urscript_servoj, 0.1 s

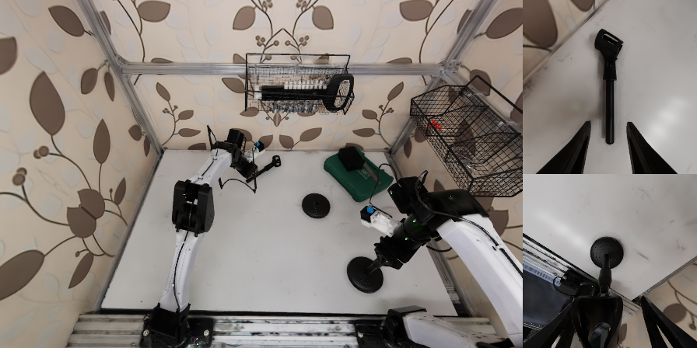R joints 8 70 70 -90 2 -32, 172 -284 191, 0 -2 -100, 64 -77 2, 79. L joints -14 148 135 -51 21 32, 572 109 59, 33 -43 -84, -78 -63 1, 48. Camera -55 62 802, 63 1 -77, 1 -100 0
servoj([0.1398, 1.2148, 1.2194, -1.5777, 0.0294, -0.5500]) # right
rq_move(38) # right
servoj([-0.2471, 2.5770, 2.3524, -0.8864, 0.3583, 0.5573]) # left
rq_move(123) # left

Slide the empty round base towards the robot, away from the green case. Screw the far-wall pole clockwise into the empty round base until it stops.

servoj([0.1608, 1.2378, 1.2589, -1.5698, 0.0075, -0.5278]) # right
rq_move(39) # right
servoj([-0.2467, 2.5646, 2.3491, -0.8918, 0.3573, 0.5540]) # left
rq_move(124) # left
